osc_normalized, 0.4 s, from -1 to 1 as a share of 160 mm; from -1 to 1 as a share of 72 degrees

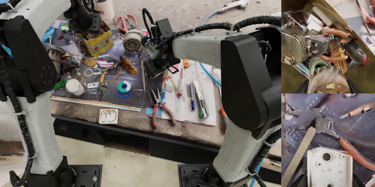R 414 -62 14, 29 20 -94, 57 -82 0, 59. L 548 195 93, 38 -2 -92, -7 -100 -1, 50. Camera 55 -4 558, 41 0 -91, -1 -100 0

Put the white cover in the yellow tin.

[0.000, 0.002, 0.000, 0.000, 0.003, 0.000, 0.04, -0.002, 0.003, 0.003, 0.000, 0.000, 0.000, 0.02]
